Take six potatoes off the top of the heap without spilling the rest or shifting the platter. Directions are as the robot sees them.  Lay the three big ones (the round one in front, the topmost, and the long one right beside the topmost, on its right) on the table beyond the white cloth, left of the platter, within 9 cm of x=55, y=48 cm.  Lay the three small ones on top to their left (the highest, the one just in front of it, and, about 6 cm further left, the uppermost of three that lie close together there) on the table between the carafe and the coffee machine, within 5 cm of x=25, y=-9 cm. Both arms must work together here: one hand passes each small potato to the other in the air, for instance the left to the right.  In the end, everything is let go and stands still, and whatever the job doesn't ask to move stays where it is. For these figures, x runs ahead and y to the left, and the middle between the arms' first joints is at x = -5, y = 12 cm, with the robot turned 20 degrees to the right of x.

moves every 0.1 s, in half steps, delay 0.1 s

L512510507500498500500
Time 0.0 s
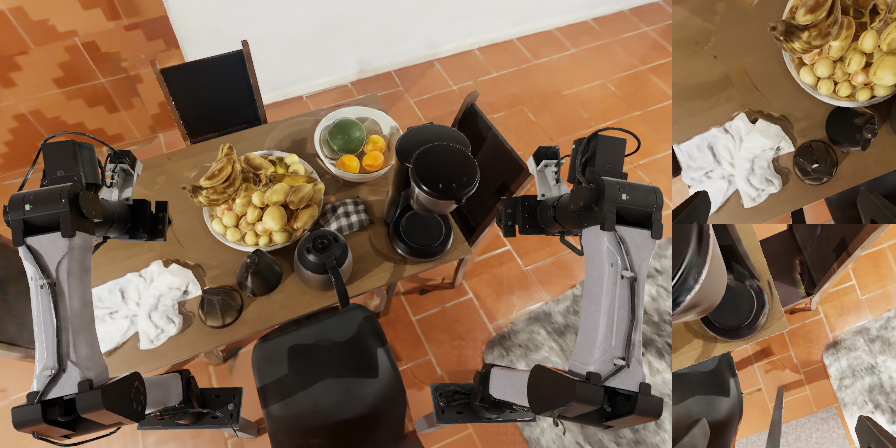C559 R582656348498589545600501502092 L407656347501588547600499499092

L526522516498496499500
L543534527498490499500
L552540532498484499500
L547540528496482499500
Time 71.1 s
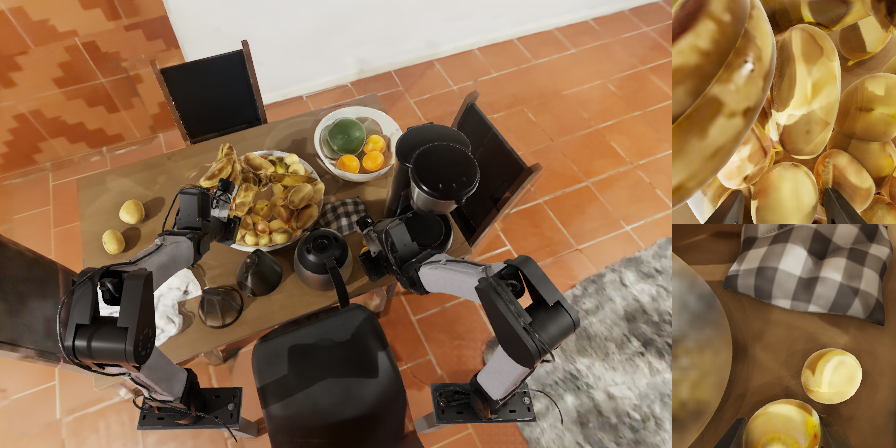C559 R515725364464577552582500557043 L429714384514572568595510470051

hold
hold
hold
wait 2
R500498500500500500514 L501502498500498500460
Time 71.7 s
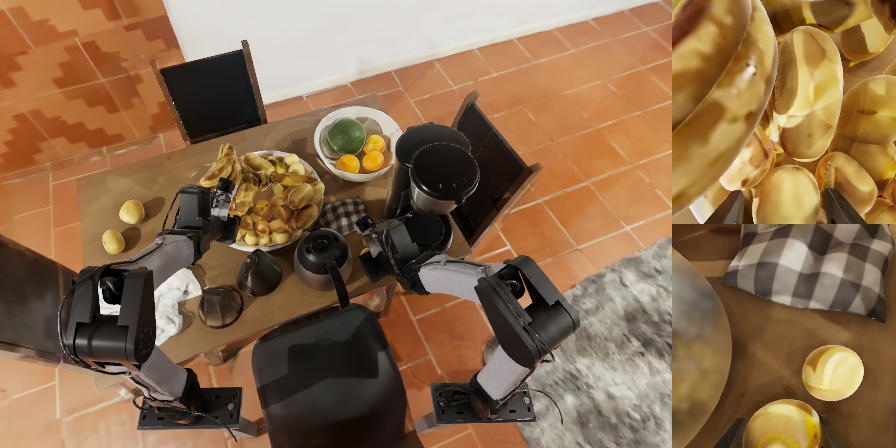C559 R515725363464578552582500557043 L428714385514572568595510470051

R500500500500500500513 L501502498500498500460
R500500500500500500512 L501500498500500500463
L501498498500500500463
L503498499500500500463
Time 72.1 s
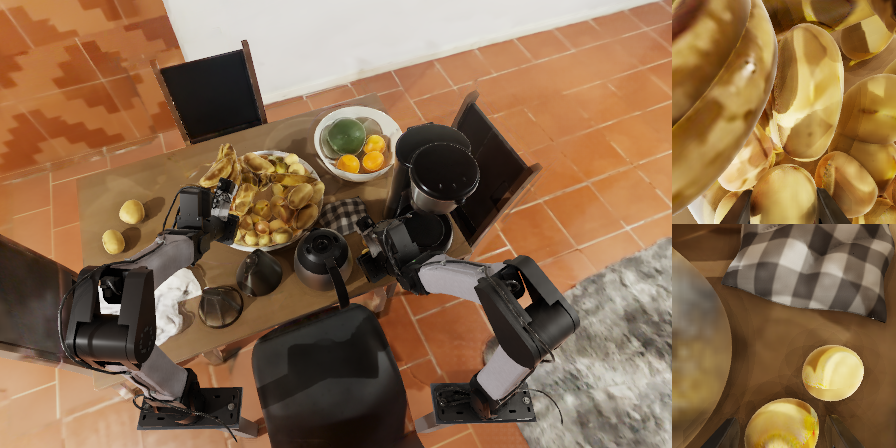C559 R515725363464578552582500557055 L428714385514573567595510470038

L503498499
R504482495 L500488494
R508466490 L498478489
R509444488 L497460484
R505420493508498507500 L498442478
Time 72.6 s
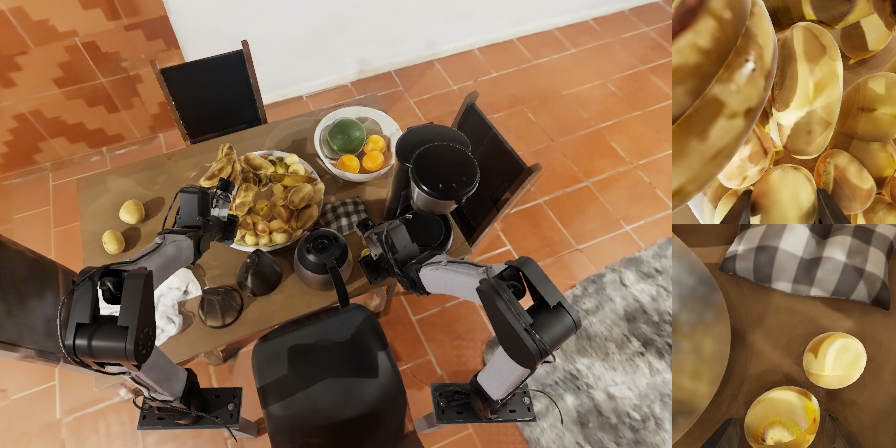C559 R516725361466580549582500557055 L428714384514573566595509470038

R496402499516494514500 L511428476498502495490
R489394502521488523500 L525418477495506492490
R485392499524482526500 L546416485491510484490
R483396494526478529500 L565412492491514479490
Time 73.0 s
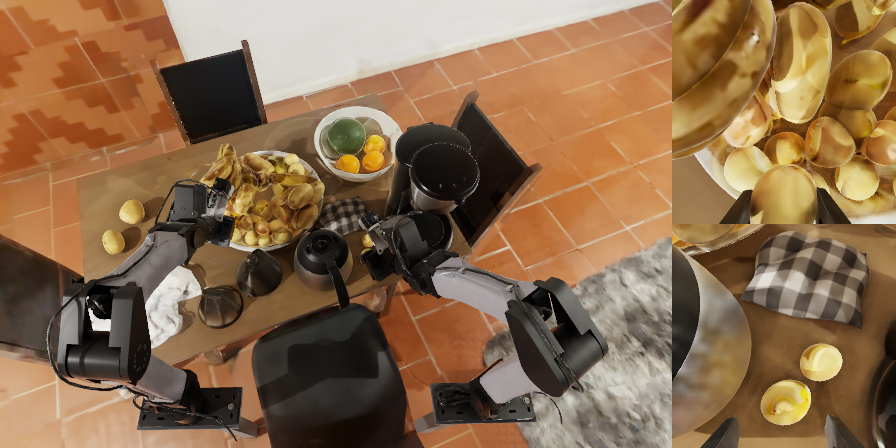C559 R515712360460574554581501558055 L428708377513580558595506470038

R489422496519480522500 L560426499497514480490
R487422495519478524500 L565430498494514476490
R483418494522476527500 L569436487486514475490
R486428493519480522500 L562446495491512479490
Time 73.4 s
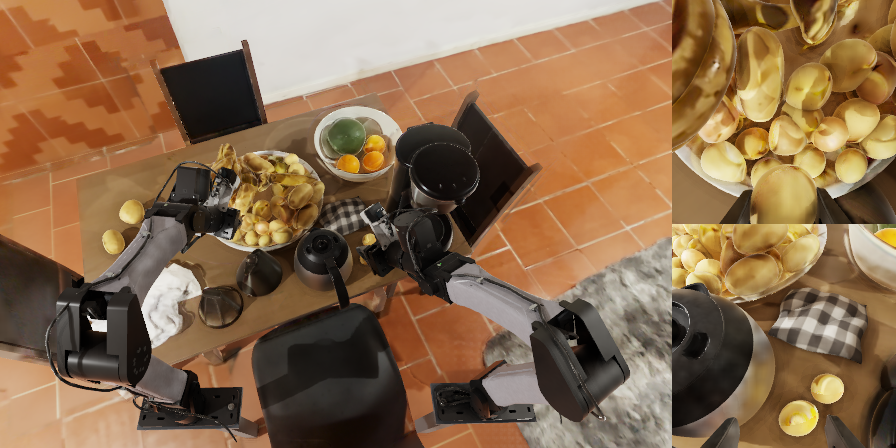C559 R513700360446561558576505565055 L435700375521585549594495466038

R472430490521478523500 L568452495488514476490
R459432491524476526500 L572458484477516475490
R440436490527474529500 L581452483474518473490
R428446488526472529500 L585444485475518469490
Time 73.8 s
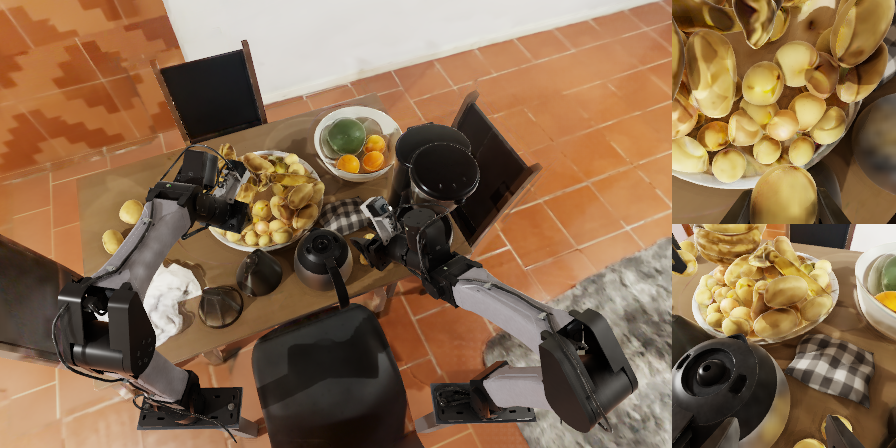C559 R507687362432540561568505573055 L445693371532589533591481463038

R438474483514476520500 L567454491484514475490
R435498484507478515500 L566458490486512475490
R428496488510480519500 L566458484481512476490
R430494489510480519500 L563460485483512477490
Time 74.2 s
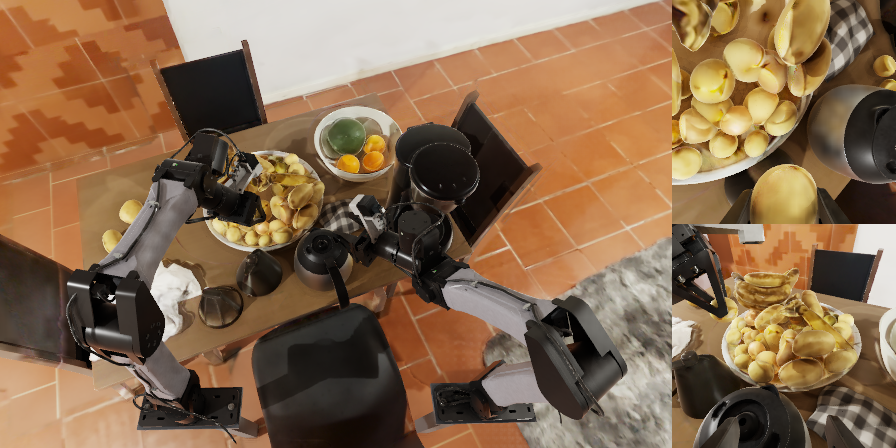C559 R496682361422525558560503580055 L452688369541589522587469462038

R435498491509482516506 L559462490485512477490
R445492494510484514506 L553466490487512478490
R446488495508486514500 L550470491488510481490
R454480498508488512500 L547472490490510481490
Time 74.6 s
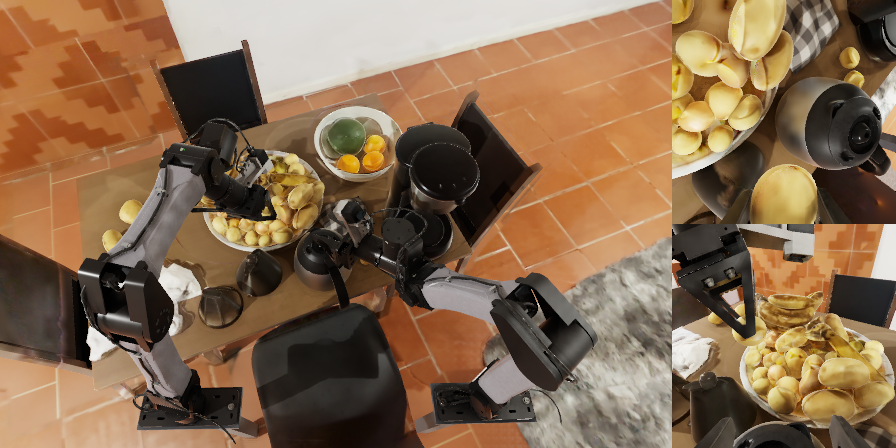C559 R487683360416515553554503584061 L458684367547587511583459463038

R459472502510490512500 L541474492491508484490
R464468504508490512500 L536476494493508485490
R469474503507490509500 L532480495495508485490
R471474502507492509500 L530482494497506486490
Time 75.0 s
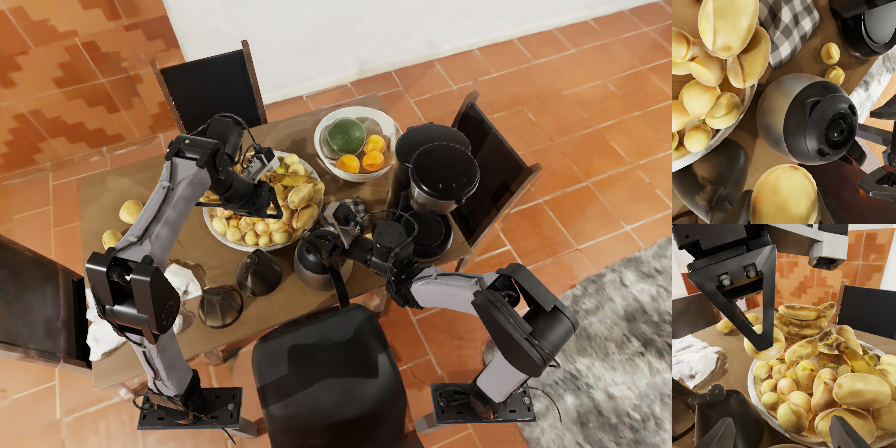C559 R481682360414509550551502586061 L462681366551586505581454463038

R472474500507492509500 L528482493496506488490
R472474500507492509500 L529482492496506488490
R473474503508492507500 L528482493496506488490
R480478503506494507500 L524486494497506490490
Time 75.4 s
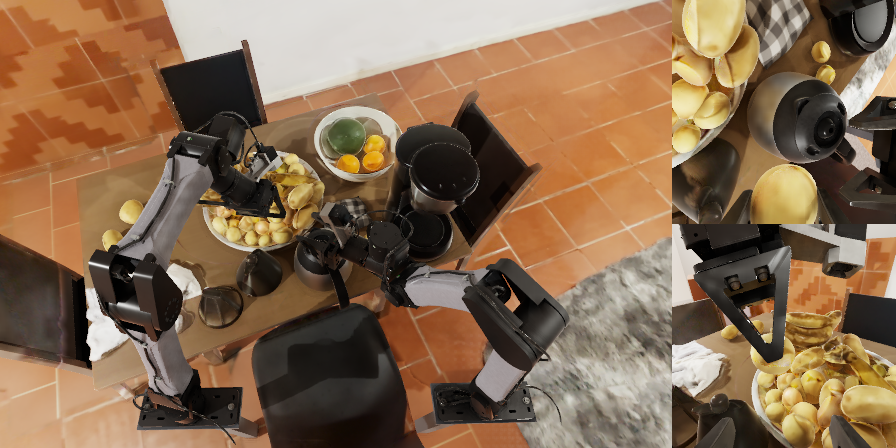C559 R478682360413505549549502587061 L464680366553585503579451464038

R485478501505494504500 L520488497499506491490
R489478502505494504500 L518490498499506491490
R489478502505494504500 L518490498501504492490
R489478502505496504500 L516490497501504492490
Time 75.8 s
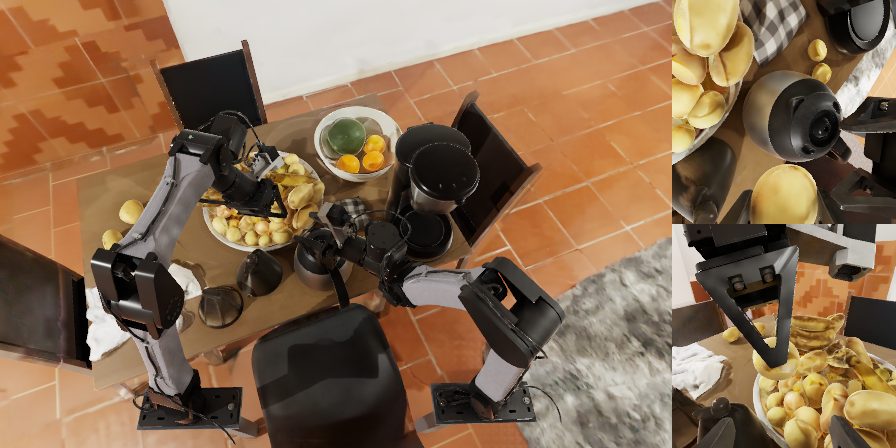C559 R477681360412504548548502588061 L465680365554584501579450464038

R490480503505496504500 L514490497501504492490
R493484502 L509492499502504494490
R496490500 L506494502
R498496499 L504498501
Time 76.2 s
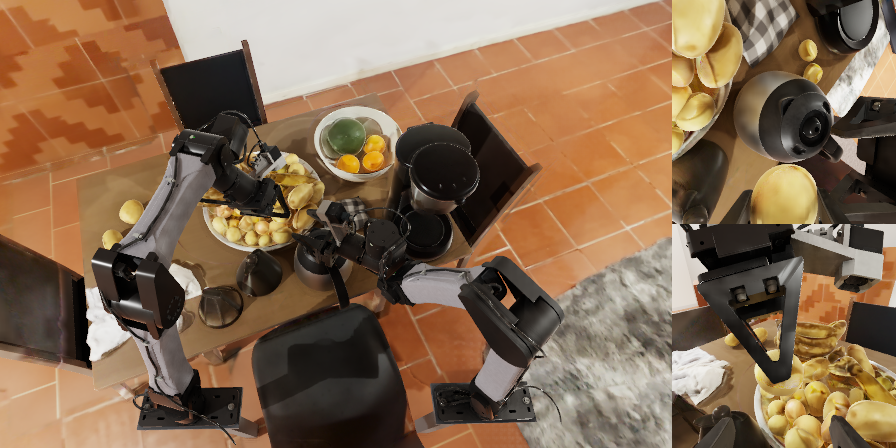C559 R476679360412502547547501588061 L466679365557582500577447464038

hold
hold
hold
hold
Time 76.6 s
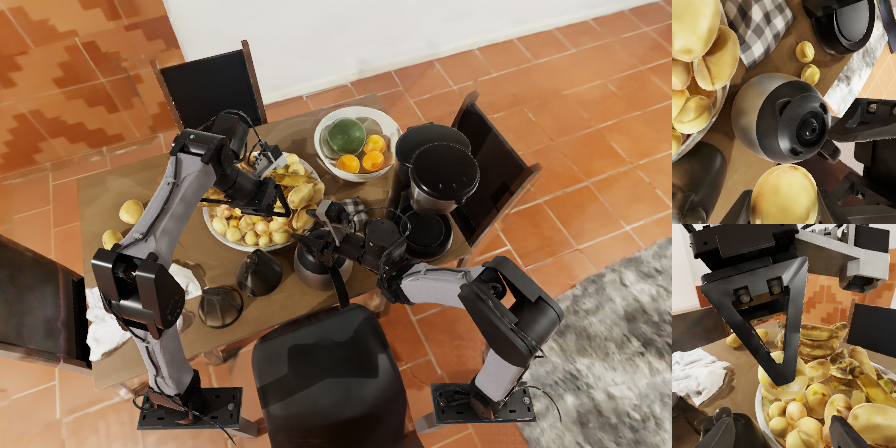C559 R476679360411502546546501589061 L467678365557582500576447463038

R486500510
R472502517
R475502514
R477504511
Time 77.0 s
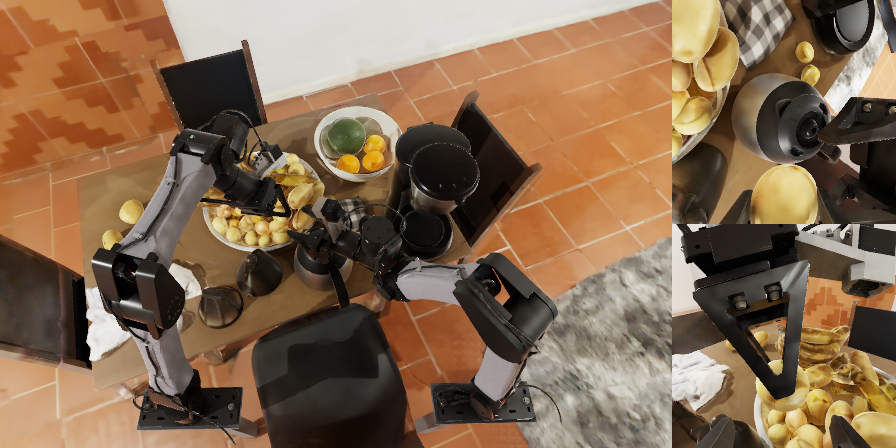C559 R473678362411501546546500589061 L467678365557582500576447462038

R478504513
R477504515
R485508512
R489508511
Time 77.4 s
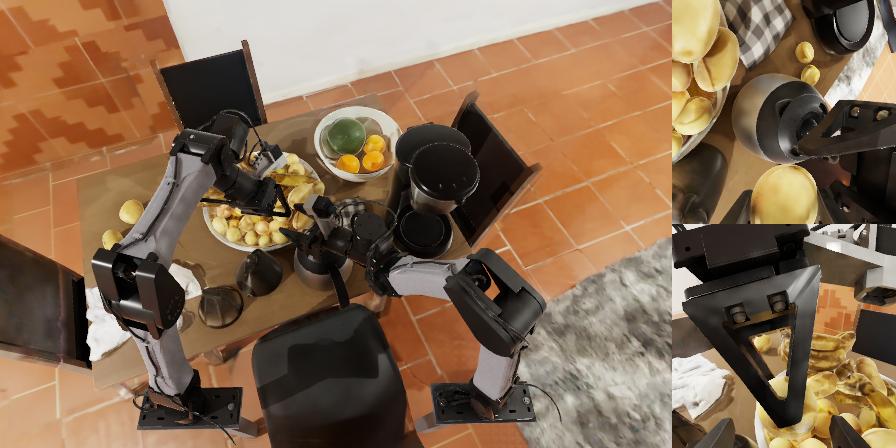C559 R469678363410500544544500590061 L467678365557582500576447462038

R488506510497504497500
R487506512497504497500
R489506513
R491508512497504497500
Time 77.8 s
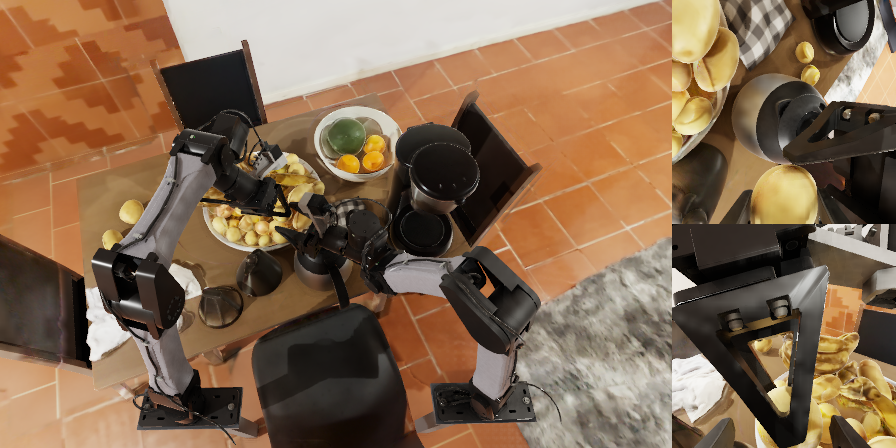C559 R467678364410500544544500590061 L467678365557582501576447462038

R491510512497506497500
R495508509499506497500
R497508507
R502508507
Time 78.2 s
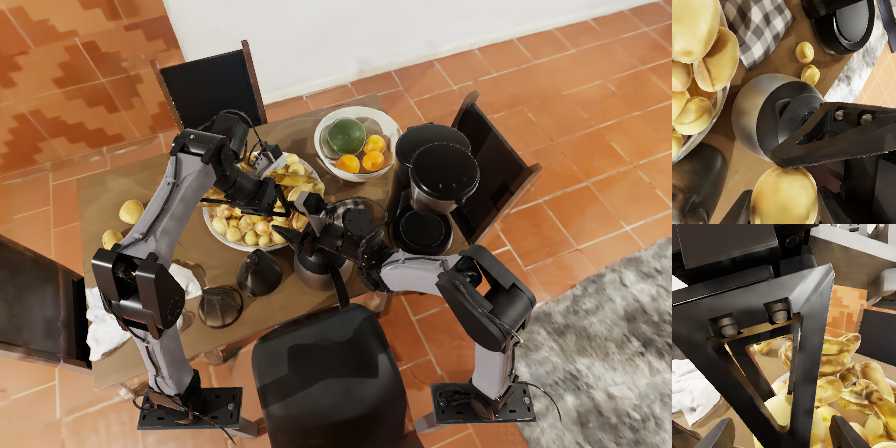C559 R465678365410501544544500590061 L467678365557582501576447462038

R502506507
R502506507
R502506507
R500504504
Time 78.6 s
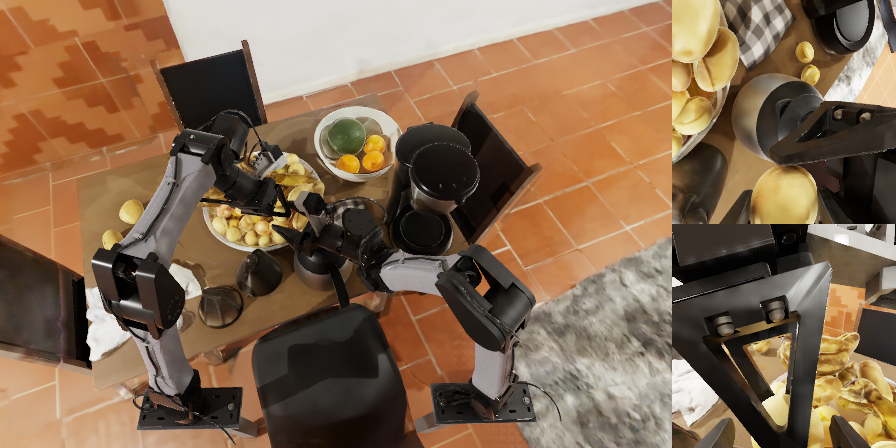C559 R465678365411501545545500589061 L467678365557582500576447462038

R501504503
hold
hold
hold
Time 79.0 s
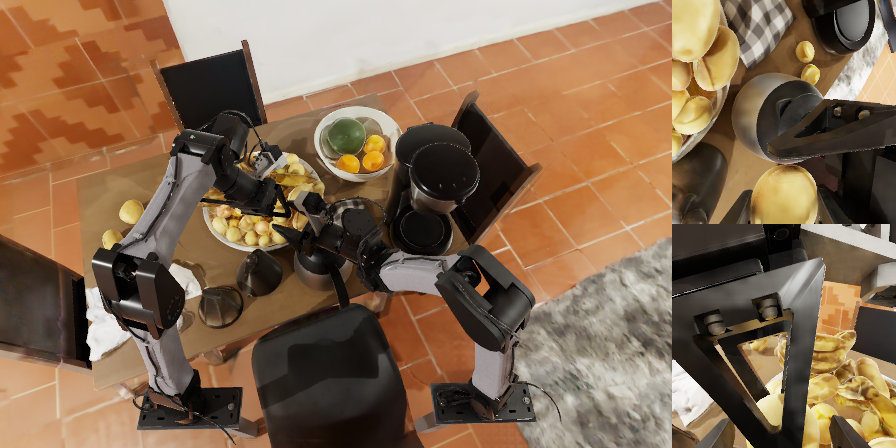C559 R465679366411502546546501589061 L467679365557582500576447462038

hold
R500500500500498500460
R500500500500498500460
R499500497500498500460
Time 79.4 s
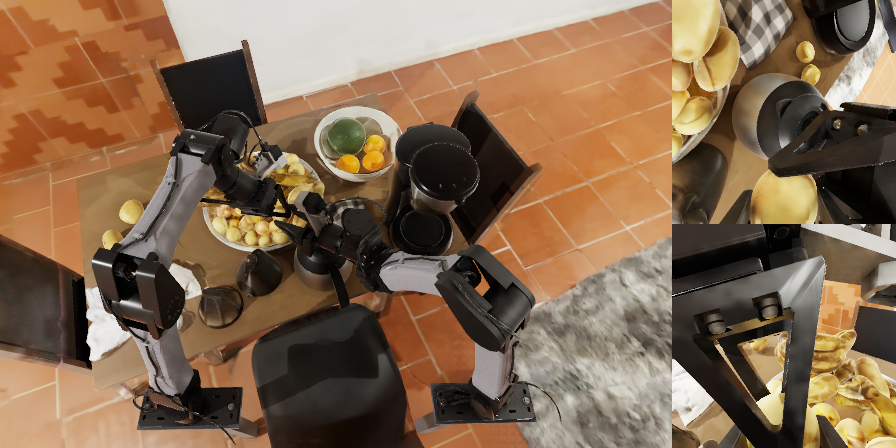C559 R465679366411502546546501589041 L467679365557582500576447462038

R500500500500498500460
R500500500500498500460
L498500499500498500516
L498500499500498500516
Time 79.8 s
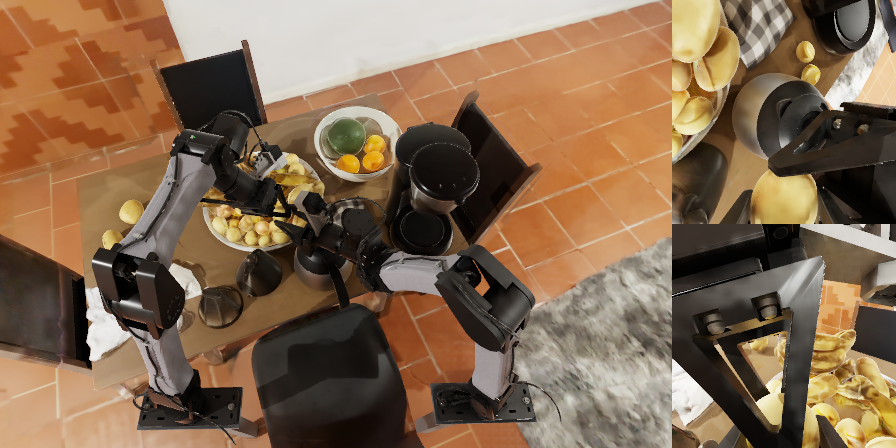C559 R465679366411502546546501589041 L467679365557582500576447462038

L498498499500498500514
L500494500
R500496500 L499494502
L499494502
L493486502
L487476501
R520500497495504496490 L478462502
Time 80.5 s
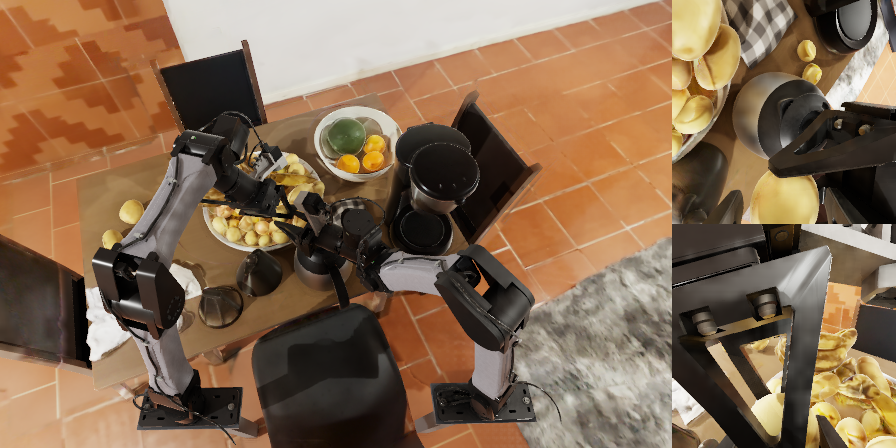C559 R465679366411502546546501589041 L467679364557582499576447463052

R540502496492508493490 L474450507
R568498489487512489490 L473460520510502502500
R593484485488516487490 L479478527512506502500
R596476489492518488490 L485492529511508506500
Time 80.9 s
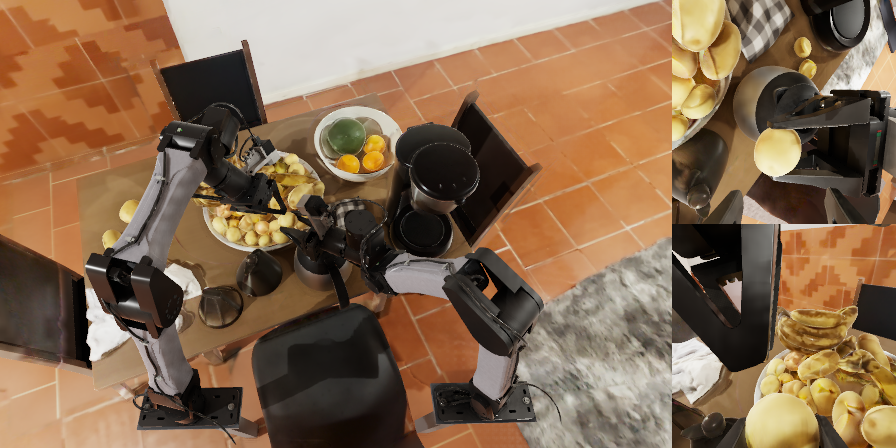C559 R470684364412513546547504588041 L464672364556583501577448463052

R596480489492518488490 L490514533512508509500
R598496489488520485490 L496524539515508512500
R602502489487520482490 L499530542517508513500
R602500491489522483490 L502538541515508516500
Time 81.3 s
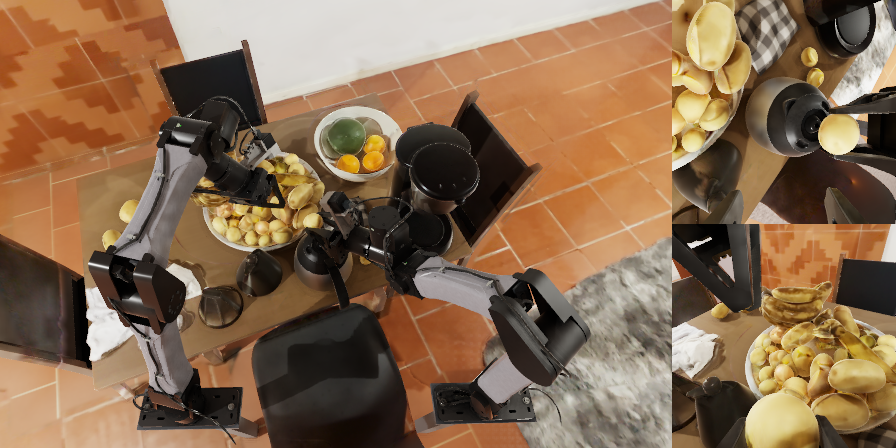C559 R484682362418525551554508584041 L463672368554584505578453457052

R602502489489522483490 L506544541515508516500
R596506489491520484490 L508546535513510518500
R593518490488522481490 L506554534512510519505
R592530487487522478490 L505560538511510521505
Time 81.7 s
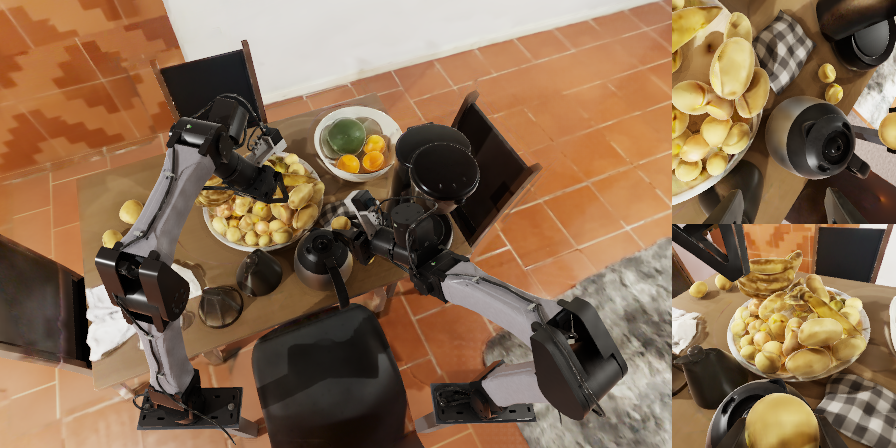C559 R499683361426538555563509577041 L464675374548586514579464451054

R576530490490520481490 L503556531510510519500
R574540491489520479490 L503558533509510521500
R574554491484522475490 L504560536513510522500
R562548493489520479490 L503554531510508519500
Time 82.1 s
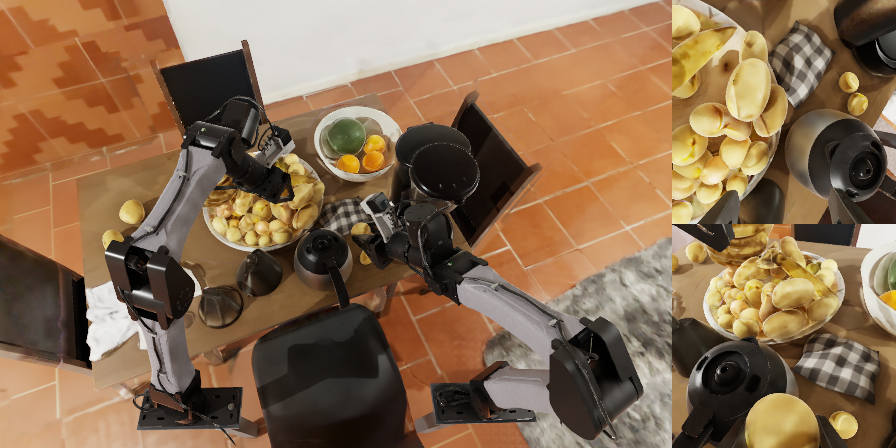C559 R509688359436552557570509571041 L466680380542588520579474445057

R557554496489520479490 L502558529509510521500
R556562493487522478490 L503558533511510521500
R552564492487520478490 L502554529509510521500
R550564493486520480490 L502554524506508519505
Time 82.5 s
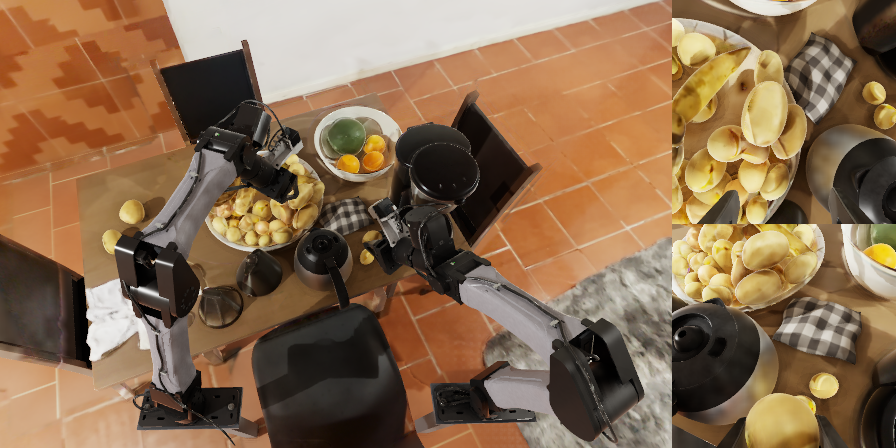C559 R516695358446562557576507564041 L468685386537589527579486440057

R547566494484518479490 L499548521504506517505
R545566493484518481490 L499544519503506514500
R541558492487516484490 L499542515501506513500
R537550492488516487490 L500540513502506511500
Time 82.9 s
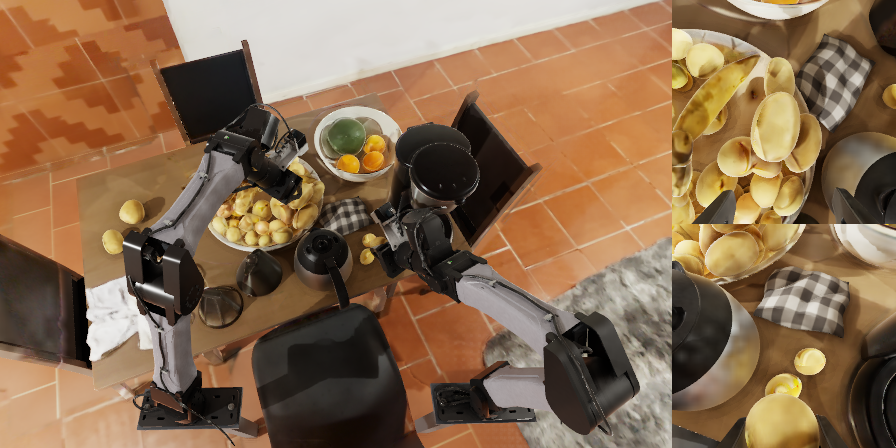C559 R520702358455569556580504560041 L468688389532590531578493438061

R531540490491514490490 L499536508500506511500
R529540490491512490490 L498536506498504510500
R529538490491512490490 L500532506499504508500
R529542490489512489490 L501534509499504508500
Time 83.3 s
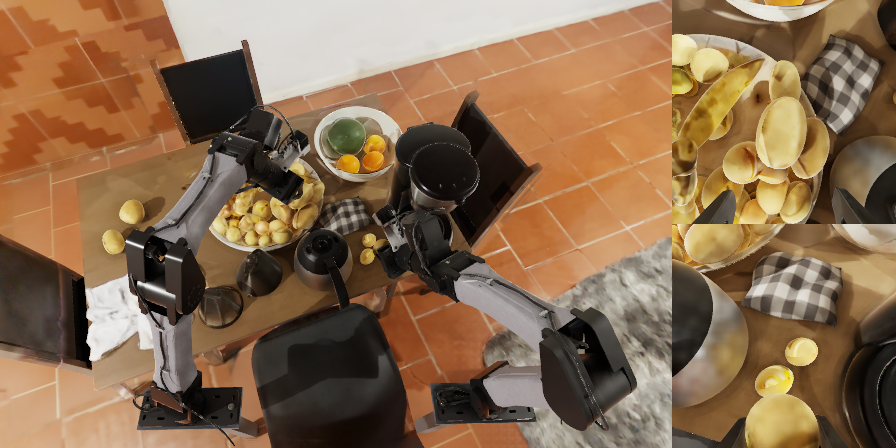C559 R522705358459572556582502557041 L468690390530589533578497437061

R529542490489512489490 L502536507497504507500
R529540490491512490490 L502536507499504508500
R527532491493510491490 L500534506497504507500
R525528490494510493490 L499532504497504507500
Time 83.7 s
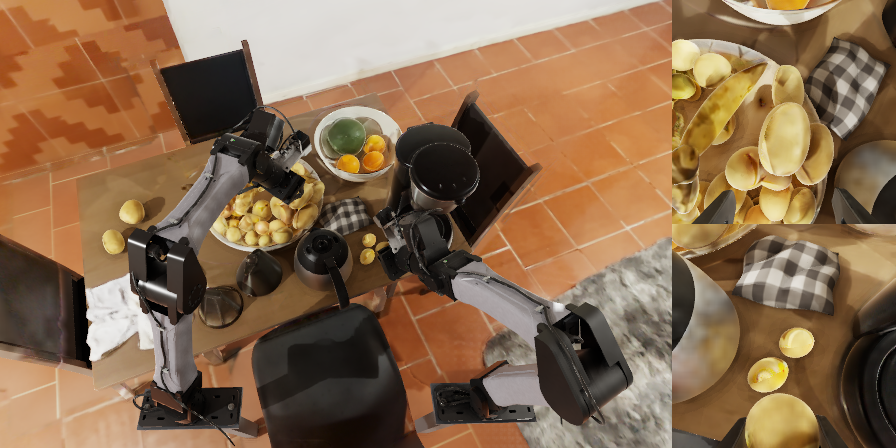C559 R523708358463575555584501555041 L469691391529589534577499437061

R523526489494508493490 L499530502495504507500
R521524489493508495490 L499528502495504507500
R521524489495508496490 L499528502496504505500
R521524491495508496490 L499526502496504505500
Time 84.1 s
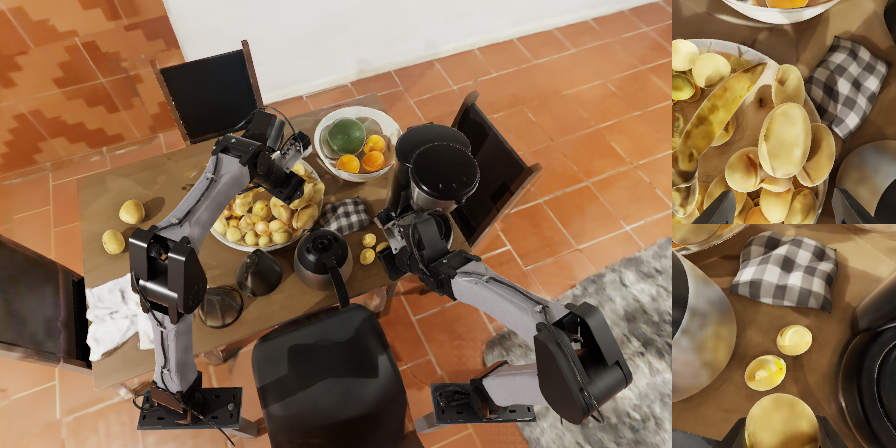C559 R524709358464576554584501554041 L469692391529589534577499436061

R516518491495506496490 L500520500496504505500
R510506497 L500512500
R505502498 L500504500
hold
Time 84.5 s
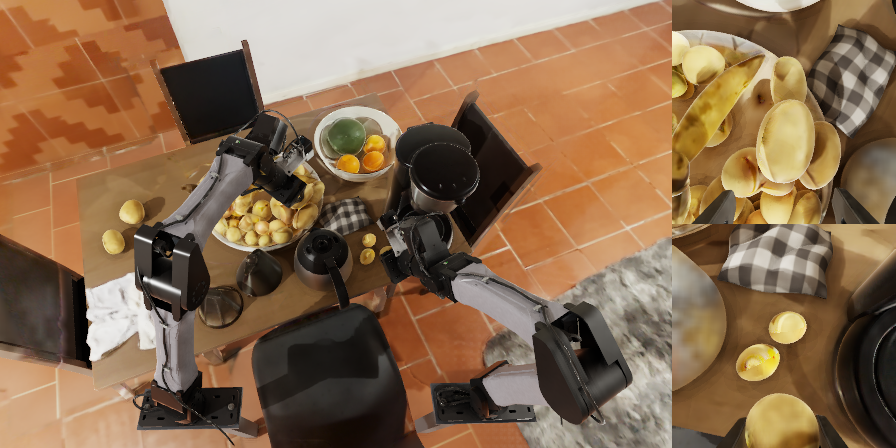C559 R526711357467578554585501552041 L469695391527591532576500435061

L499494502
L499494502
L501494503
L501494503
L501492503
L501494503
L501494503
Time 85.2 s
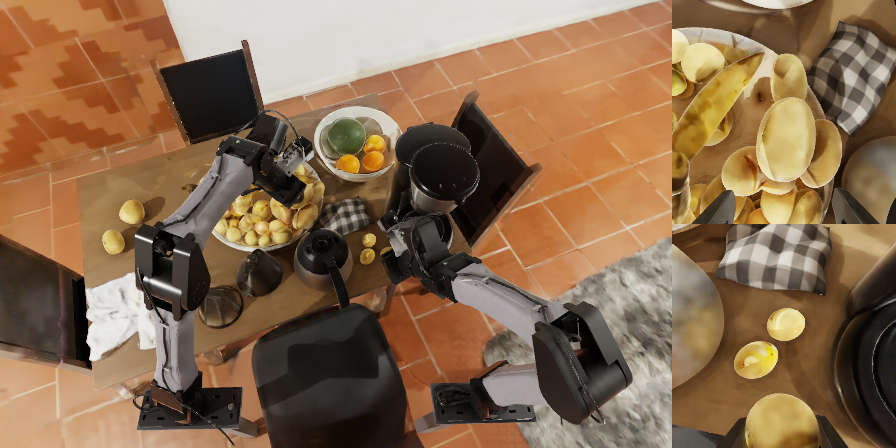C559 R526712357467578553586501552041 L469695391527591531576500435061

L501496503
L501496503
hold
hold
hold
